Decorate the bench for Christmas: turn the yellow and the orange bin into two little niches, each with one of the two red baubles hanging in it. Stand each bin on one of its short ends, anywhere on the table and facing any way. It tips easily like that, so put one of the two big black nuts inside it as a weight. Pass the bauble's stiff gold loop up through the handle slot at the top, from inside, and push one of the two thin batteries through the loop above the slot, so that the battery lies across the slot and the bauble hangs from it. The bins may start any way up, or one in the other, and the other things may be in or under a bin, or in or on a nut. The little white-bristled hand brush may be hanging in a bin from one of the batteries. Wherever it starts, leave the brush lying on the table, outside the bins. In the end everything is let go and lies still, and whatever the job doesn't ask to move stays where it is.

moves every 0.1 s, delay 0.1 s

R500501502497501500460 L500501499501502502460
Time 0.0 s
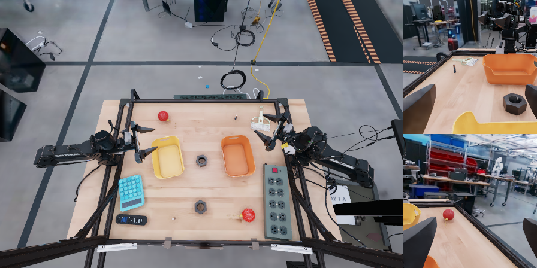C566 R558675339413492549550487586080 L445683326596507527526507404080

R500503503494502500460 L499502498503503504460
R500505506489503500460 L498504495506507508466
R499507509484505500477 L497505494508509511485
R499508510481506501489 L497505493509511513495
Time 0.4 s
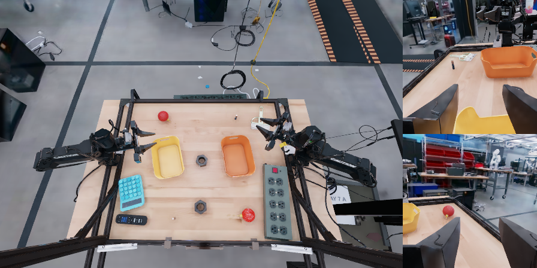C566 R558677340415498552552496585032 L445684325597513522520514403037

R500509511481506501500 L497506492510512514500
R500509511481506500500 L497506493510511514500
R499509510480506500500 L497506492509512514500
R499509510480506501500 L497506492509512514500
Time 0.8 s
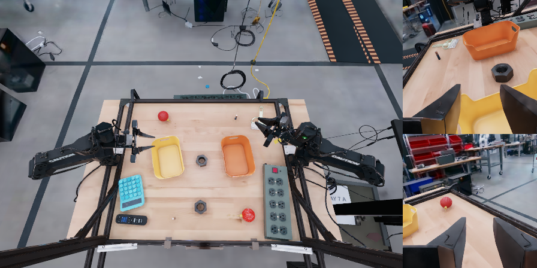C566 R558680344419512558559519579025 L444686322595529509501529404034

R500509511480506501500 L496506492510512514500
R499509511480505500500 L496506492510512514500
R499509510480505500500 L496507493510511515500
R500509510480506501500 L497506493510511514500
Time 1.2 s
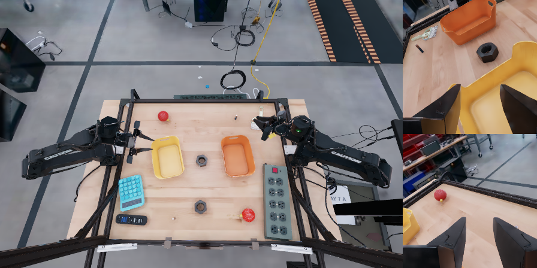C566 R557683349424529559565539565025 L442688319588547499478539411034

R499509510480506501500 L496506493510511514500
R499508511480506501500 L496506493509512514500
R499507510481506501500 L496506493509512514500
R500507509481506501500 L496506493510512514500
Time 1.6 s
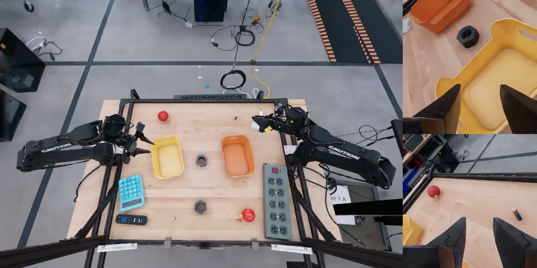C566 R557687353428544555569556546025 L441690317577564493456544421034

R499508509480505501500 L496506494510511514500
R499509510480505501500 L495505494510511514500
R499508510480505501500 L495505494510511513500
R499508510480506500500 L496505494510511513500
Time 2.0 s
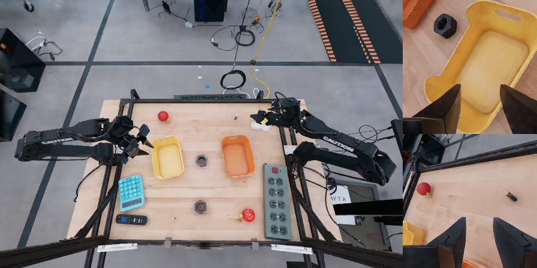C566 R557691357433558545572566522025 L439692314562578492437543436034

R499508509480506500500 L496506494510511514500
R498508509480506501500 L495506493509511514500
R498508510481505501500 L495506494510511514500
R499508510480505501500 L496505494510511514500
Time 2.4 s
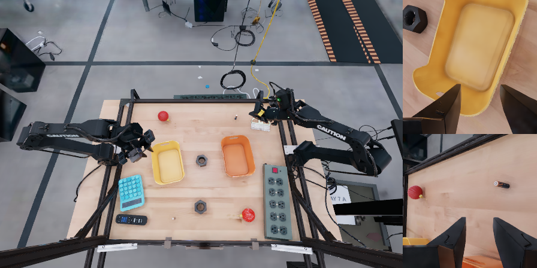C566 R556694361436569533573569497025 L438695311543590495420535452034

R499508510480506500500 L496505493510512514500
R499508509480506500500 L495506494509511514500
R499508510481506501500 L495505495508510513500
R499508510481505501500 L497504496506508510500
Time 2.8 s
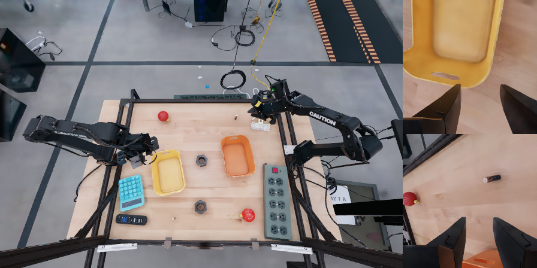C566 R556698365438576518571565472025 L436697309525597502408524470034

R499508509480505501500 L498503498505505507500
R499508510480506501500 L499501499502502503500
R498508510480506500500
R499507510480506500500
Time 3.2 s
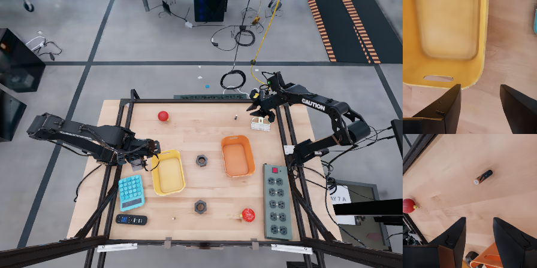C566 R555701370438578502567555450025 L435697308517598506404518477034

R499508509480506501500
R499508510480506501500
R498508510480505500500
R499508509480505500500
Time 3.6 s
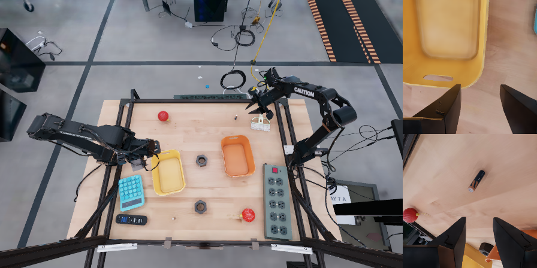C566 R555705374437576485562538432025 L435697308517598506404518477034

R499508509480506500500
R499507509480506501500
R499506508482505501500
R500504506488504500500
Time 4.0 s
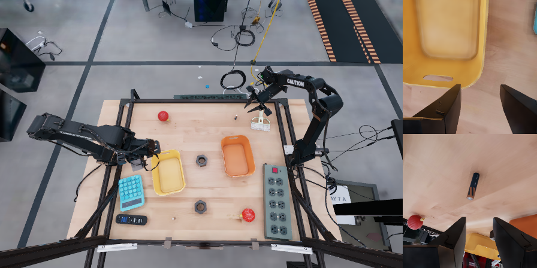C566 R555709378435570470556517419025 L435697308517598506404518477034

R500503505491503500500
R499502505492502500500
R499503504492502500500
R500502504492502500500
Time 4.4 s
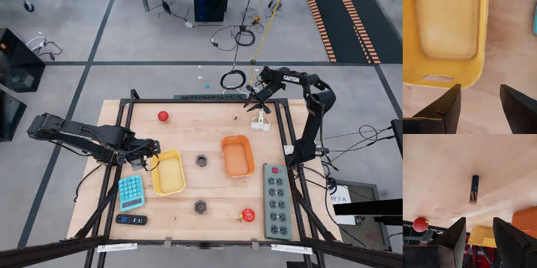C566 R555710380434565463553506415025 L435697308517598505404518477034

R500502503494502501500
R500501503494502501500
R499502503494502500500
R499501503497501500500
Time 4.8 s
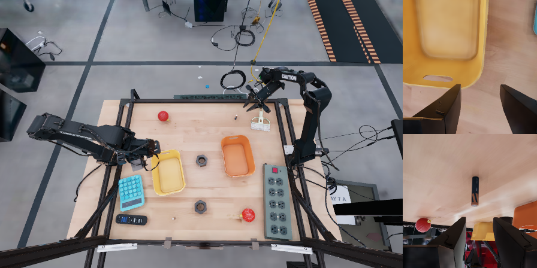C566 R554711381432561459551499414025 L435697308517598505404518477034

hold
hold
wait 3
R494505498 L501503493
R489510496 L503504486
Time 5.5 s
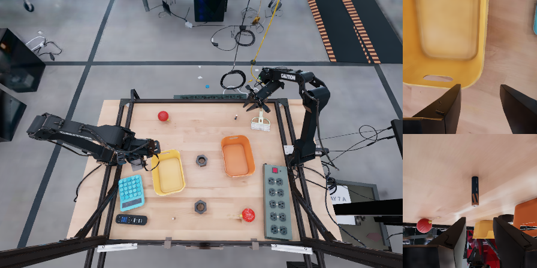C566 R554712381432561458550497414025 L435697308517598505404518477034

R483515492499501500500 L505507476500500501500
R481517491 L507509469500500502500
R483514492 L507507472
R487511494 L507510475500499501500
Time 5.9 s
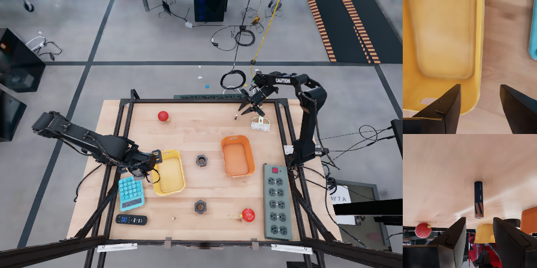C566 R548717379432560459550497413025 L437700298515599505404516477034

R490509494 L506514476
R494507496 L505511483500500501500
R496504497 L503513493
R497502499 L503515498
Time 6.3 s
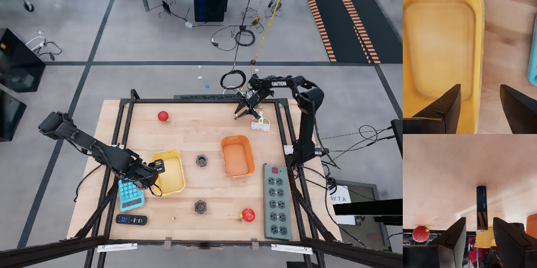C566 R544721377432561459550497413025 L439705290514599506404515476034

R498502498 L503514498
R499501500500500500476 L502511499
R500501499500500500476 L502510500
R500500500500500500488 L502509500
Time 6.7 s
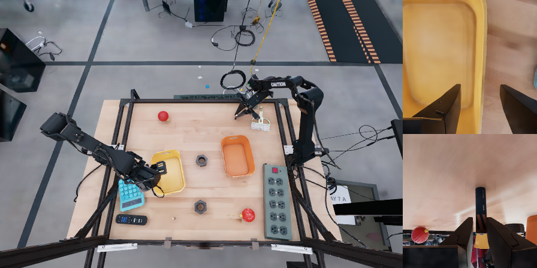C566 R543721376432561459550496413011 L440710290514599506404515477034

R500500500500500500493 L501508501
R501500500500500500493 L501506500
R500500500500500500493 L500505500
R500501499 L501504500
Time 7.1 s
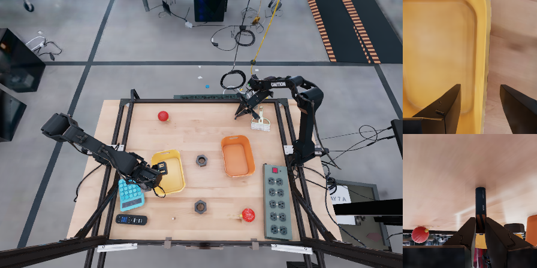C566 R543721376432560459550496413009 L441713290514599506404515477034

L501504500
L501505501
L501504500
L501501500501500500466
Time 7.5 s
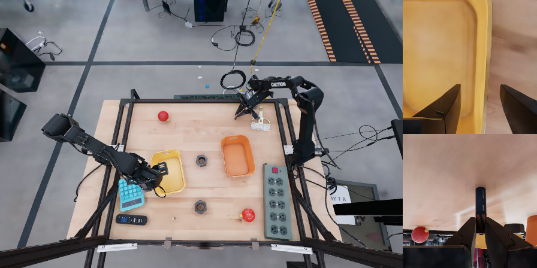C566 R543721376432560459550497413009 L441715290514599506404515477034

L500500500501500500466
L500500500500500500478
hold
hold
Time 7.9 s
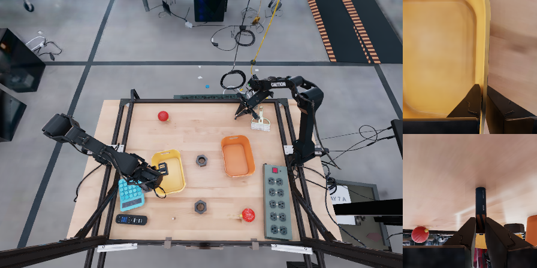C566 R543721376432560459550497413009 L441715290514599507404515477002

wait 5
R500494500 L500494500
R500488500 L500488500
R499482500503498501493 L504482503498498498499
R499478500506497502493 L509478505497496495499
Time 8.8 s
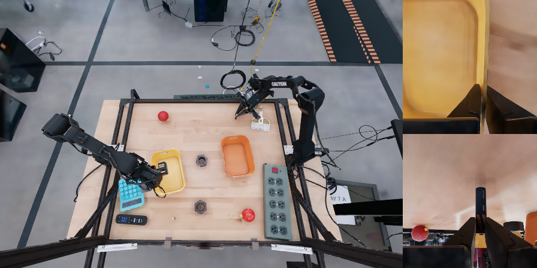C566 R543719376432561459550496413009 L441712291513599507404515477002

R498483498511494503493 L516483510494492491499
R497489497515492505493 L519489513492490489499
R497494496516490505493 L521493517491488488499
R496495496517489505493 L522494517491488487499
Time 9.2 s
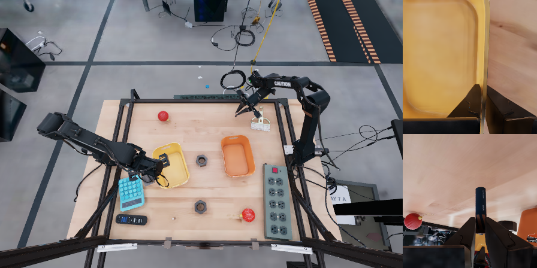C566 R542713375433564462557512419009 L446707295524597500410523464002

R496495496517489505493 L523495517491488486499
R496496496517490505493 L523495517491488487499
R497496496517490505493 L522495517491488487499
R497495495517490505493 L522494517491488487499
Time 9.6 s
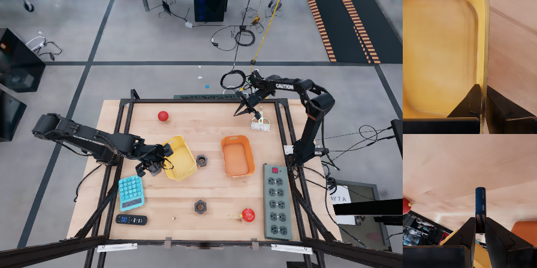C566 R541711372434567467567533433009 L455706302541591494422532446002

R497495495517490505493 L523494517491488486499
R496495496517490505493 L522494518491488487499
R497495496517489505493 L522494518491488487499
R497495496517489505493 L522494518490487487499
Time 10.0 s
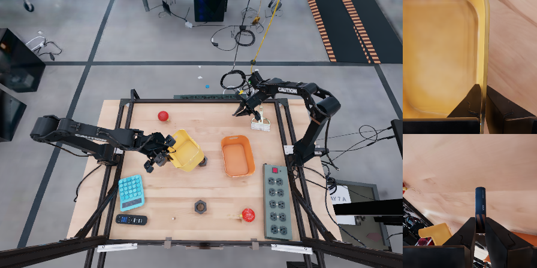C566 R540710370434570473572551453009 L463705309558581492439537430002

R497495495517490504493 L522495517490487487499
R496495495517490504493 L522495518491488487499
R496495496517490505493 L522494517491488487499
R497495496517489505493 L522494518491488487499
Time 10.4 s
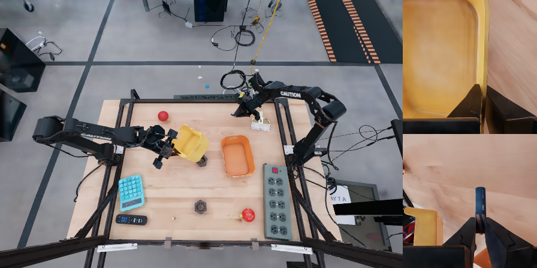C566 R539708368433571480574563477009 L471704316572569494459535416002

R497495495517489505493 L522494518491488486499
R496495495517489505493 L522494518491488486499
R496495495517490505493 L522494518491488487499
R497495496517490505493 L521494518490488487499
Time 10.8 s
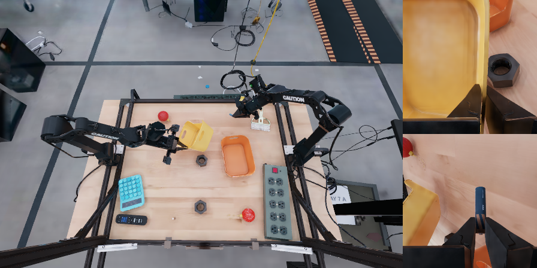C566 R537707365431571486571570503009 L480703322584554500481530407002

R497495496517490505493 L521494518491488487499
R497495495517490505493 L521494518491488487499
R497494495517490505493 L522494518491488487499
R497495495517490505493 L521494519490487486499
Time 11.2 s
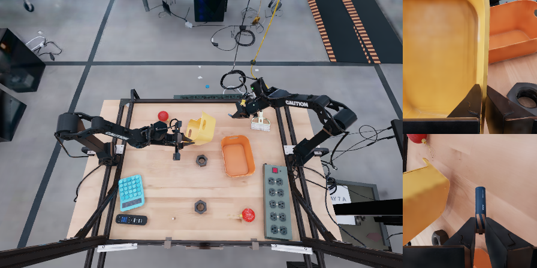C566 R536705363428568492564571530009 L488702329591539509501519402002

R496495496517489505493 L518499516492489488499
R496495495517489504493 L515503513493491490499
R497494495517490504493 L510509508497495494499
R497494495517490505493 L506512505498497497499
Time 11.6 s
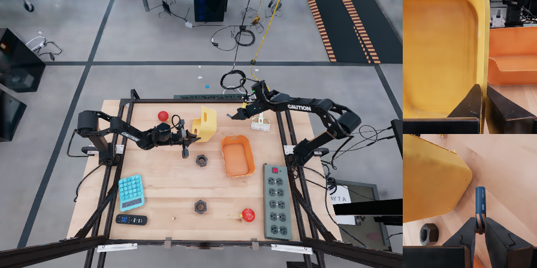C566 R535704361424565496553565554009 L494703335594527519517508402002

R497494496517490505493 L502509502
R496495495517489505493 L501503501
R496495495517489505493 L501502501
R497495495517490505493
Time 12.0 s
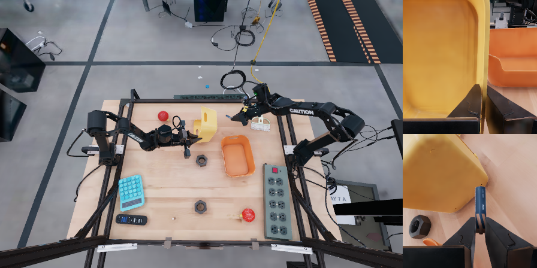C566 R534702359420561499540553575009 L495705335595525520519507402002

R497494495517490505493
R496495494517489505493
R496495495517489505493
R497495495516490505493
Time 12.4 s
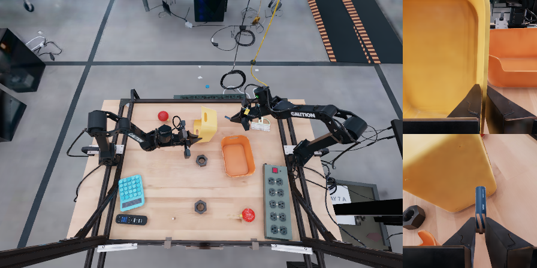C566 R533701357417555501525536590009 L496705335595525520519507402002

R497494495516490505493
R497495495514491504493
R497496496511493503493
R498496496510494503493
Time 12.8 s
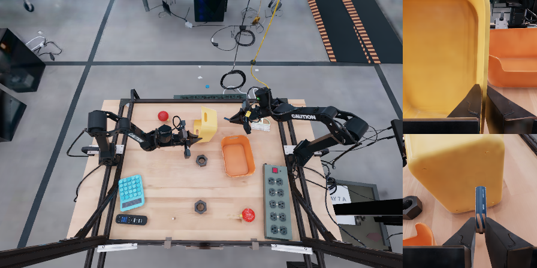C566 R532700355413550500511518598009 L496705335595525520519507402002

R498496496511493503493
R498496497510494503493
R499497498507495503493
R499497498506496502493
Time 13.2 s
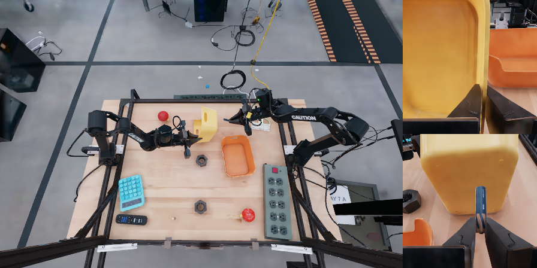C566 R531699354412547499502505600009 L496705335595525520519507402002

R499498499504498501493
hold
hold
hold
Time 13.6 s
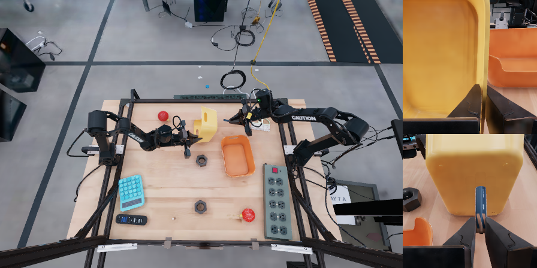C566 R531699353411546499499501600009 L496705335595525520519507402002

hold
R494499500
R489499500
R485498499
R485499500
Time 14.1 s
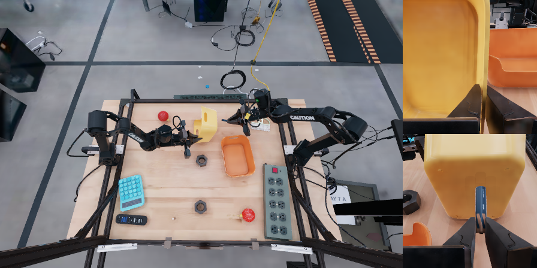C566 R528698353411546499499501600009 L496705335595525520519507402002

R491499500 L500501500500500500528
R497499501 L500501500500500500528
L500500500500500500521
L500497500500500499505
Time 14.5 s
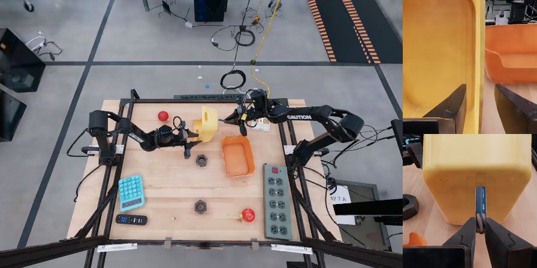C566 R525698353411546499499501600009 L495707335594526520519507402026

L500498500
hold
hold
L495498499
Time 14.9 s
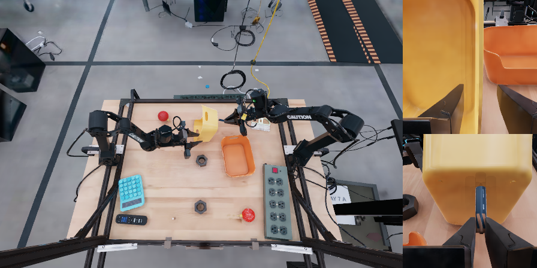C566 R525698353411546499500501600009 L495706335594526520519506402029

L490498498
L480496495500501501500
L473496492
L475502485499503504540
